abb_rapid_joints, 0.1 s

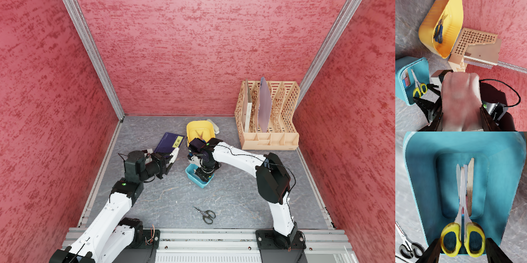R joints 49 120 97 -66 -1 -2, 263 4 75, 0 3 -100, 78 -63 -1, 51. L joints -12 50 29 -1 31 -90, 279 160 213, 67 -67 -32, 37 -8 93, 37. Camera -125 58 885, 64 -1 -77, 0 -100 2
T_ROB_R: MoveAbsJ [49.2,119.9,97.4,-66.1,-0.9,-2.0], vmax, fine, tool0;
T_ROB_R: g_MoveTo 51.1;
T_ROB_L: MoveAbsJ [-11.5,49.7,28.5,-0.6,31.2,-89.7], vmax, fine, tool0;
T_ROB_L: g_MoveTo 36.8;

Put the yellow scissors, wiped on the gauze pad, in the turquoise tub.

T_ROB_R: MoveAbsJ [49.3,120.9,96.0,-62.8,-0.3,-1.7], vmax, fine, tool0;
T_ROB_R: g_MoveTo 9.7;
T_ROB_L: MoveAbsJ [-11.4,49.8,29.0,-0.6,31.8,-89.3], vmax, fine, tool0;
T_ROB_L: g_MoveTo 0.0;
